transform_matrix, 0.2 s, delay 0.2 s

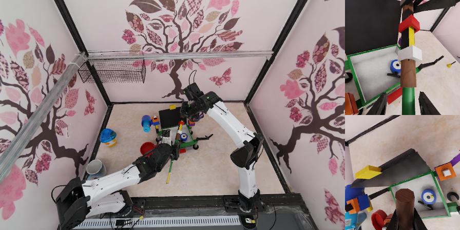R 403 -13 261, 41 34 -85, -13 -90 -42, 20. L 254 42 198, 78 -46 -42, -36 -88 30, 43. Camera -125 60 888, 64 -1 -77, -3 -100 -1
right matrix: 0.901 -0.131 0.415 0.403 -0.286 -0.897 0.338 -0.013 0.327 -0.423 -0.845 0.261; gripper: 0.020
left matrix: 0.507 -0.358 0.784 0.254 0.085 -0.885 -0.459 0.042 0.858 0.299 -0.418 0.198; gripper: 0.043

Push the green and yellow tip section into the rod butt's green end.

right matrix: 0.901 -0.131 0.414 0.403 -0.286 -0.897 0.338 -0.014 0.327 -0.423 -0.845 0.261; gripper: 0.000
left matrix: 0.509 -0.382 0.771 0.254 0.087 -0.869 -0.488 0.038 0.856 0.315 -0.409 0.202
